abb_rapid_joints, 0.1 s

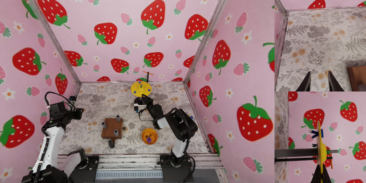R joints 27 103 32 77 0 -92, 409 -106 201, 90 43 10, -10 -2 99, 5. L joints 18 55 46 -35 17 16, 289 346 204, 74 -7 -66, -10 -100 0, 31. Camera -126 -56 898, 64 0 -77, -1 -100 -1
T_ROB_R: MoveAbsJ [26.8,102.9,32.0,76.6,0.3,-91.6], vmax, fine, tool0;
T_ROB_R: g_MoveTo 5.2;
T_ROB_L: MoveAbsJ [17.6,55.3,45.8,-34.8,16.7,16.1], vmax, fine, tool0;
T_ROB_L: g_MoveTo 31.2;

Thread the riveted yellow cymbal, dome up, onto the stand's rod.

T_ROB_R: MoveAbsJ [26.8,102.9,32.0,76.7,0.4,-91.6], vmax, fine, tool0;
T_ROB_R: g_MoveTo 0.0;
T_ROB_L: g_MoveTo 31.6;
